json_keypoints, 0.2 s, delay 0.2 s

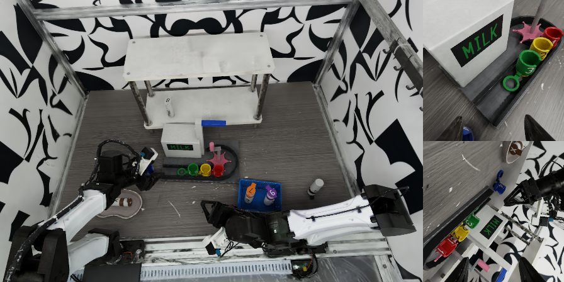R 101 -23 158, 62 66 -43, -8 59 80, 56. L 265 167 100, 52 -64 -57, -78 -63 -1, 65. Camera -144 -34 933, 53 -1 -85, -5 -100 -2
{"right": {"points": [26.5, -102.3, 208.9, 104.1, -45.7, 127.6, 98.0, -0.9, 188.1]}, "left": {"points": [203.2, 243.2, 168.6, 232.2, 140.1, 99.7, 298.7, 193.5, 100.6]}}

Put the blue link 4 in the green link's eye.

{"right": {"points": [26.5, -102.3, 208.9, 104.2, -45.9, 127.4, 98.0, -0.8, 188.2]}, "left": {"points": [192.2, 303.1, 139.5, 237.9, 206.6, 69.7, 293.8, 272.5, 68.6]}}
